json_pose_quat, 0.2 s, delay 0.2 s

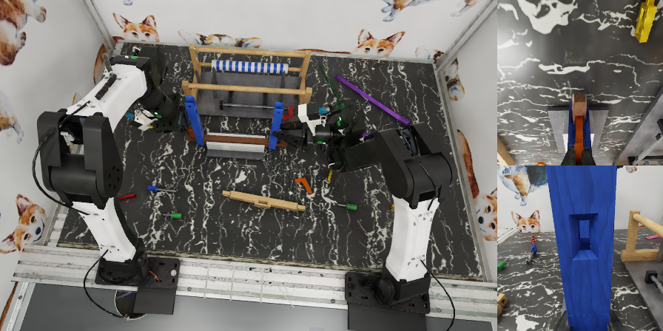R 376 -14 114, 0 100 1, 100 0 2, 22. L 373 241 91, 3 -32 -95, 100 4 2, 6. Camera -33 35 801, 40 3 -92, 8 -100 1
{"right": {"position": [0.376, -0.014, 0.114], "rotation": [0.497, -0.495, -0.501, -0.507], "gripper": 0.022}, "left": {"position": [0.373, 0.241, 0.091], "rotation": [0.125, 0.685, 0.710, -0.108], "gripper": 0.006}}

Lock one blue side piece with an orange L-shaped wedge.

{"right": {"gripper": 0.000}, "left": {"position": [0.372, 0.241, 0.086], "rotation": [0.123, 0.686, 0.709, -0.108], "gripper": 0.000}}
